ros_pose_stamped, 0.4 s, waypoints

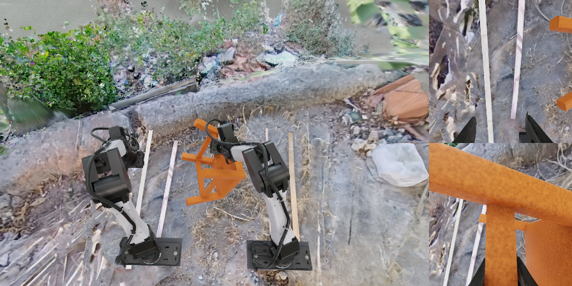R 467 18 315, 51 41 -76, 14 -91 -40, 27. L 364 358 328, 24 -1 -97, 0 -100 1, 51. Camera -126 -22 1330, 51 4 -86, 3 -100 -2
right_pose: {position: {x: 0.4667, y: 0.0184, z: 0.3151}, orientation: {x: -0.937, y: -0.012, z: -0.274, w: 0.217}}
right_gripper: {position: 0.0267}
left_pose: {position: {x: 0.3644, y: 0.3581, z: 0.3282}, orientation: {x: 0.993, y: 0.002, z: 0.119, w: 0.004}}
left_gripper: {position: 0.0507}

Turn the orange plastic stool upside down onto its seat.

right_pose: {position: {x: 0.4929, y: -0.0268, z: 0.3518}, orientation: {x: -0.871, y: 0.056, z: -0.268, w: 0.407}}
right_gripper: {position: 0.0000}
left_pose: {position: {x: 0.3647, y: 0.3581, z: 0.3284}, orientation: {x: 0.993, y: 0.002, z: 0.119, w: 0.004}}
left_gripper: {position: 0.0502}
